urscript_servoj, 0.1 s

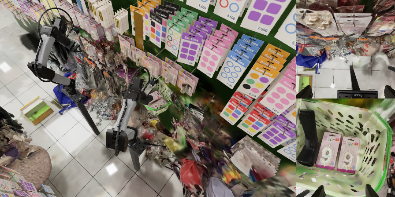R joints 24 54 56 -56 19 24, 246 -260 1018, 64 -7 -77, -10 -99 0, 53. L joints 22 64 91 -91 9 19, 195 362 1111, 47 2 -88, 2 -100 -1, 93. Camera -260 -670 2002, 42 34 -84, 63 -78 0
servoj([0.4137, 0.9455, 0.9849, -0.9820, 0.3247, 0.4106]) # right
rq_move(109) # right
servoj([0.3891, 1.1089, 1.5839, -1.5820, 0.1604, 0.3353]) # left
rq_move(0) # left

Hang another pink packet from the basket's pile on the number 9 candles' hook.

servoj([0.3562, 0.9808, 0.8871, -0.8474, 0.3561, 0.4199]) # right
